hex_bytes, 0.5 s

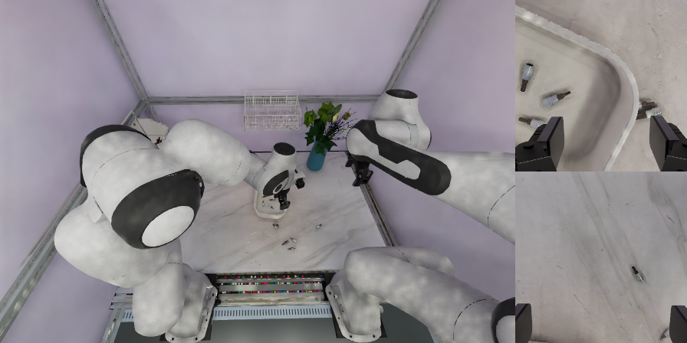R 356 574 455, 0 100 1, 0 1 -100, 85. L 95 750 443, 3 100 1, 35 -1 -94, 54. Camera 893, 0 77 63, 100 0 0

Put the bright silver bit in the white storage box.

800800800800800800002895CE7AD380F7F338C5C7
